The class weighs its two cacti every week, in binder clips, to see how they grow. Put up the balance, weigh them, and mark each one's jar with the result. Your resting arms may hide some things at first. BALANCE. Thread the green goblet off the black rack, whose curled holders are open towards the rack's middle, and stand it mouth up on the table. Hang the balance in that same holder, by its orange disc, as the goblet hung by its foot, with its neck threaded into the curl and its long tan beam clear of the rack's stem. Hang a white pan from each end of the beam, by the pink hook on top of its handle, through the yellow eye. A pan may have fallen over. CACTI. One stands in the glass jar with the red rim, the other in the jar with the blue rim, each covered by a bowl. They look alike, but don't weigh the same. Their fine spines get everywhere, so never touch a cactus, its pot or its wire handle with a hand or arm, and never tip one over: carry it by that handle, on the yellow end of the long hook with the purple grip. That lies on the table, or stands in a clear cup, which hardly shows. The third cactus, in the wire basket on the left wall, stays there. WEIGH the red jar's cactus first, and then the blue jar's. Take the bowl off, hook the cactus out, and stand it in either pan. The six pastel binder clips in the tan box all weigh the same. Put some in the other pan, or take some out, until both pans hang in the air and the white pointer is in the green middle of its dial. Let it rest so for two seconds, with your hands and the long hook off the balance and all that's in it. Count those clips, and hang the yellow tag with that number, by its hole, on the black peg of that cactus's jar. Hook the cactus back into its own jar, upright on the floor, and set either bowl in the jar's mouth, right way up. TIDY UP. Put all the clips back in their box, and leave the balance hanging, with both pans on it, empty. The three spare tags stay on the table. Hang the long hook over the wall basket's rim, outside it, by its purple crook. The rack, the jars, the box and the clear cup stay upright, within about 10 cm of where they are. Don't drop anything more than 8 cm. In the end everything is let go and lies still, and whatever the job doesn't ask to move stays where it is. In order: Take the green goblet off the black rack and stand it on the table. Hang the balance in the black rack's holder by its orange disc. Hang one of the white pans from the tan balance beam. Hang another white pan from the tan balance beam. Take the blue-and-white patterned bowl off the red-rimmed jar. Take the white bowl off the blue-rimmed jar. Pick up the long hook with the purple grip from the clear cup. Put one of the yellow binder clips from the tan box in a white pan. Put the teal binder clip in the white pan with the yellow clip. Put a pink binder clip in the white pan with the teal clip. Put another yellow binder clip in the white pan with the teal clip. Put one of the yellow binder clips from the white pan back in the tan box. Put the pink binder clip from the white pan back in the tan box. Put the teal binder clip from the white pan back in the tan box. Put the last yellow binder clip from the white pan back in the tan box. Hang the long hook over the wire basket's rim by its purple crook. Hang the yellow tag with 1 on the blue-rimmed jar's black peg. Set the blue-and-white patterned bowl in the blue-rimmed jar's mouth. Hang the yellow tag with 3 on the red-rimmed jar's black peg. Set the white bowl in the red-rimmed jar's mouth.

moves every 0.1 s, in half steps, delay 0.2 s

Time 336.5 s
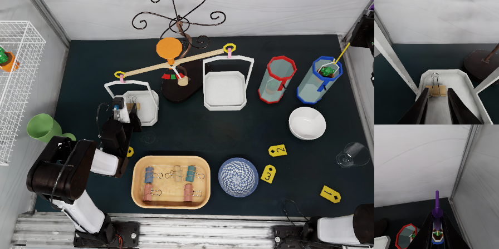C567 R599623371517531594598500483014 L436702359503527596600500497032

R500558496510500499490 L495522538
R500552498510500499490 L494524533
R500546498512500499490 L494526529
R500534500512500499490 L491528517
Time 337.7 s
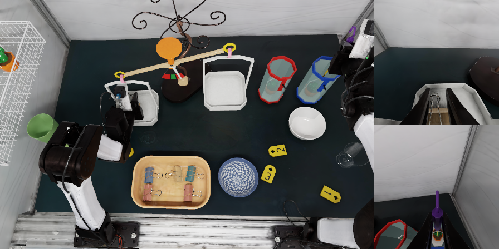C567 R599647371517525595598500483014 L435703369503523597600499498022

R500524498 L506522494494502500491
R499528490 L502520494492502501492
R497528482 L501524492490502501494
R496524478 L503524492490502501500
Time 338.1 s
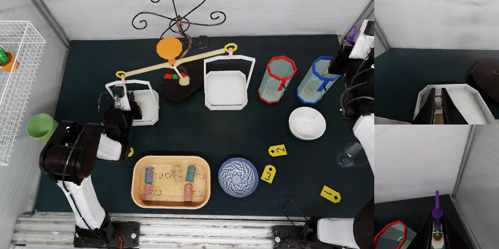C567 R599648371517525595598500483014 L434702370502522598600498499002

R496510474 L505524492490502501500
R496496474 L505524492490502501500
R496490474 L505522492490502501500
R496492474 L505520492492502501500
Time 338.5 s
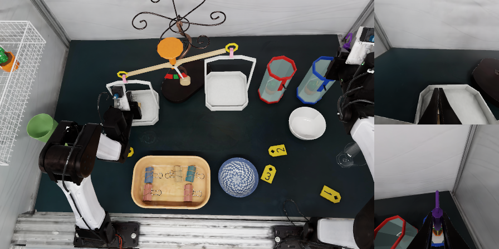C567 R599651369517527595598500483014 L434702370502522598600498499000

R496496476 L506520494492502501500
R497498480 L506520494492502501500
R499498486 L506518494492502501500
R499500488 L506518494492502501500
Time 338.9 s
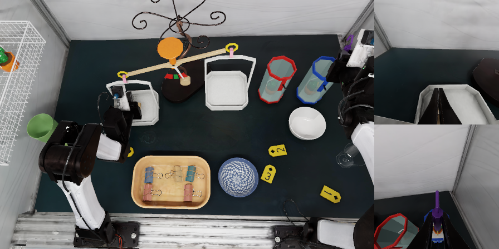C567 R598650367517526595598500483014 L434702370502522598600498499000

R499502488 L506518494492502501500
R499502488 L506518494492502501500
R499500490 L506518494492502501500
R500500494 L506518494492502501500
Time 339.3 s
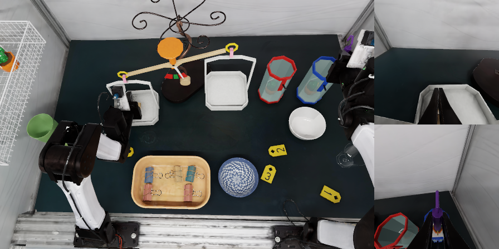C567 R598650366517526595598500483014 L434702370502522598600498499000

R500504496 L506518494492502501500
R500506498 L506518494492502501500
R500506500 L506518494492502501500
R500504500 L506518494492502501500
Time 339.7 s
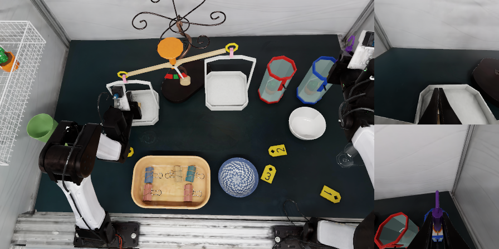C567 R598649366517525595598500483014 L434702370502522598600498499000

L506518494492502501500
L506518494492502501500
L506518494492502501500
L506518494492502501500
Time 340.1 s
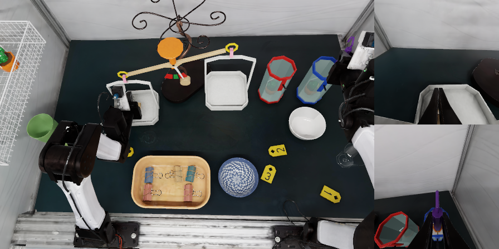C567 R598650366517526595598500483014 L434702370501522598600498499000

L506518494492502501500
L506518494492502501500
R500482500 L506510494492502501500
R500466500 L506500494492502501500
R500444500 L505494490492502501532
R500422502 L505488488494502500532
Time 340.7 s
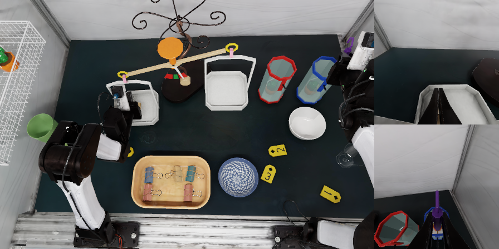C567 R598651365517528595598500483014 L434702370501523597600498499000

R500406502 L497488480498500502518
R500404502 L487458487512496501500
R500410500 L485444489518494499500
R500424500 L485444491520494499500
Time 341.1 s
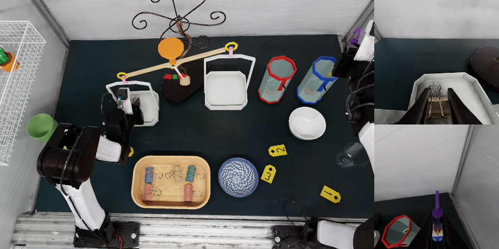C567 R598638366517526595598500483014 L436708365505534594600499495031

R500446500 L486444495520492499500
R500474502494500500490 L486444501522492498500
R500486504492500501490 L486444507522492500500
R501492508492500501490 L485444511522492498500
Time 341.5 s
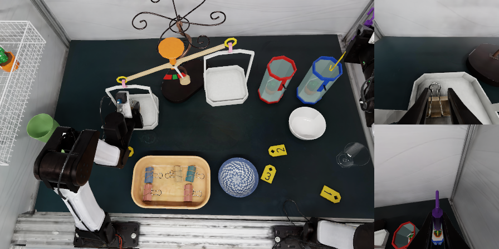C567 R598624366517523596598500483014 L436708362506535593600499494031

R503484510 L485444511522492498500
R503482510 L485444511522492498500
R503486510 L485444511522492500500
R501490510 L487444513522492498500
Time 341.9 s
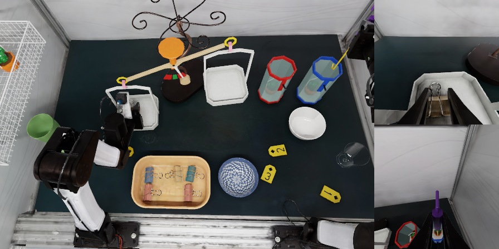C567 R598621366517525595598500483014 L436708361506535593600498494031

R501490512 L487444517522492498500
R501488512 L489446519522494498500
R501492512 L493446519520496499500
R501496510 L499452516520498499500
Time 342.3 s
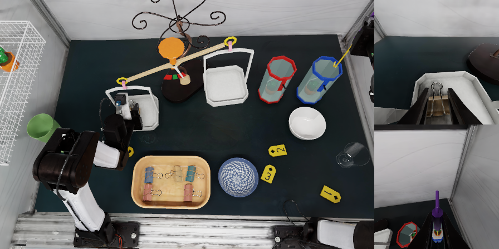C567 R598619366517526595598500483014 L435708361504534594600499497031

R501502510 L501460514516500499500
R501504510 L501474512510502499500
R501500510 L501486508
R501500512 L504492506
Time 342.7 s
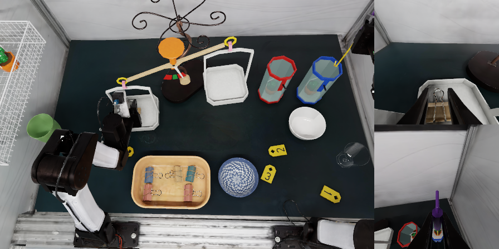C567 R598619366517526595598500483014 L435703362503528596600499498031

R501500510 L504496504
R500500506
hold
hold
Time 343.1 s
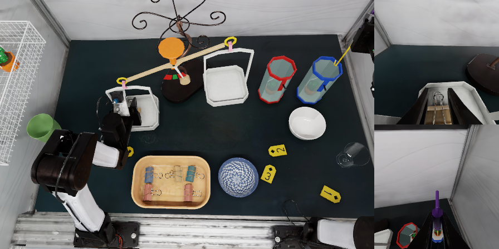C567 R599619367517527595598500483014 L435701363503526596600498498031

hold
hold
hold
hold
